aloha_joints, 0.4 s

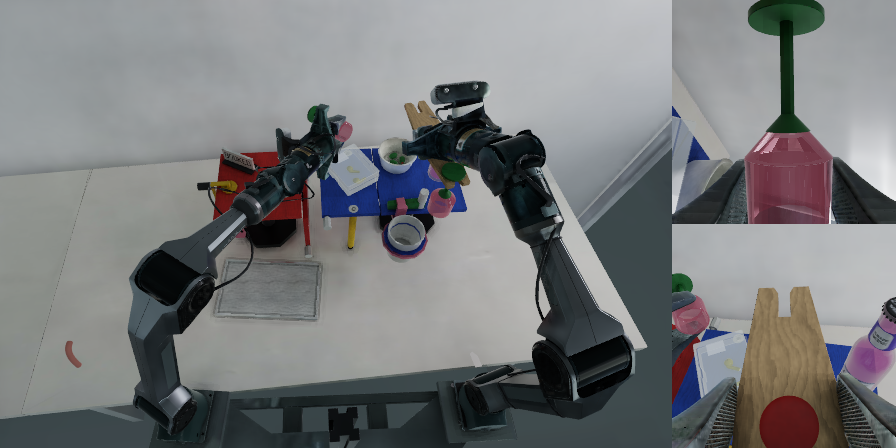R joints 17 80 -96 -5 56 8, 382 -191 421, 81 17 -56, 20 -98 -1, 58. L joints -28 115 -93 -35 -2 -61, 510 -30 312, 82 -52 -22, 24 -2 97, 45. Camera -123 11 916, 54 -3 -84, -4 -100 1
[-0.485, 2.012, -1.629, -0.618, -0.028, -1.069, 0.45, 0.300, 1.403, -1.670, -0.083, 0.984, 0.147, 0.58]

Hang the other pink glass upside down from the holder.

[-0.569, 2.126, -1.690, -0.297, -0.302, -0.789, 0.33, 0.299, 1.402, -1.668, -0.083, 0.983, 0.149, 0.46]
